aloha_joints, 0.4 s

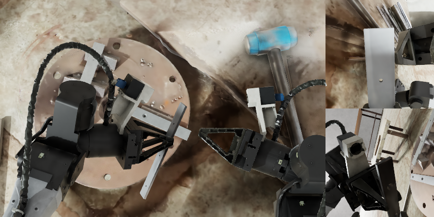R joints 0 60 27 28 -69 70, 261 -75 246, 36 93 -4, 23 -13 -97, 37. L joints -18 75 54 -24 57 -12, 258 -3 222, 10 -92 -39, -57 -37 73, 21. Camera 87 0 1049, 27 0 -96, 0 -100 0
[-0.319, 1.311, 0.938, -0.422, 0.995, -0.208, 0.23, -0.006, 1.055, 0.465, 0.487, -1.205, 1.214, 0.40]

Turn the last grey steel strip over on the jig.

[-0.408, 1.357, 1.172, -0.948, 0.731, 0.247, 0.00, -0.017, 0.965, 0.566, 0.037, -1.069, 0.990, 0.41]
